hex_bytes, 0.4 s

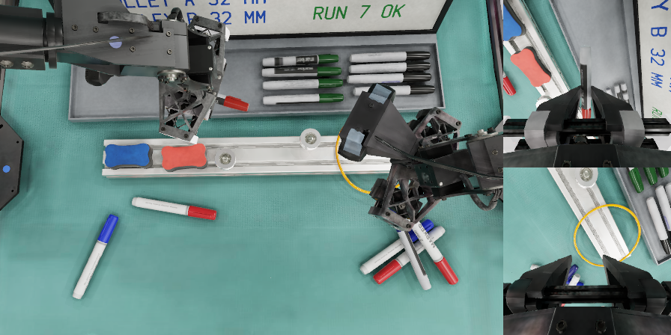R 189 579 108, -14 98 13, 48 -6 88, 46. L -72 565 221, 2 98 18, 29 -18 94, 12. Camera 681, -1 98 20, 100 1 0

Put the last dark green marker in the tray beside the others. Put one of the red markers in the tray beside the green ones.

5EC7217947D587197A4EC88FA4B96C7AB8A55CEFFF
